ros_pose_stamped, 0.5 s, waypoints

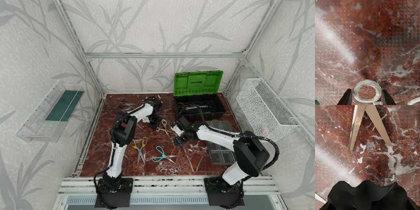R 253 -86 61, 21 20 -96, 64 -77 -2, 77. L 359 73 35, -6 -17 -98, 88 -48 3, 34. Camera -111 52 879, 63 1 -77, 0 -100 -1
right_pose: {position: {x: 0.2525, y: -0.0855, z: 0.0611}, orientation: {x: -0.931, y: -0.334, z: -0.134, w: 0.057}}
right_gripper: {position: 0.0768}
left_pose: {position: {x: 0.3593, y: 0.0726, z: 0.0348}, orientation: {x: 0.857, y: 0.507, z: -0.070, w: 0.058}}
left_gripper: {position: 0.0341}

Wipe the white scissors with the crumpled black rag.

right_pose: {position: {x: 0.2450, y: -0.1036, z: 0.0094}, orientation: {x: -0.940, y: -0.342, z: 0.014, w: -0.010}}
right_gripper: {position: 0.0364}
left_pose: {position: {x: 0.3581, y: 0.0718, z: 0.0125}, orientation: {x: 0.859, y: 0.505, z: -0.078, w: 0.040}}
left_gripper: {position: 0.0492}
